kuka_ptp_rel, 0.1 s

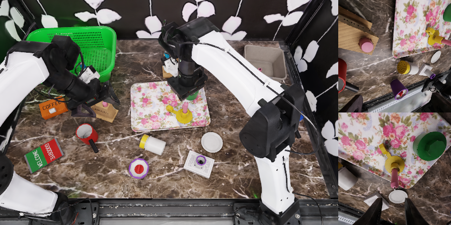R joints 36 127 126 -90 1 0, 347 -63 155, 0 -2 -100, 58 -81 2, 32. L joints -10 96 81 -73 27 -16, 299 191 156, -5 -47 -88, 19 -87 45, 92. Camera -3 -2 719, 45 -1 -89, 0 -100 1

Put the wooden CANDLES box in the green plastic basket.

R: GRIP(32.5)
L: PTP_REL {A1 -0.08, A2 -1.36, A3 -2.24, A4 2.65, A5 -1.99, A6 2.38}
L: GRIP(93.2)
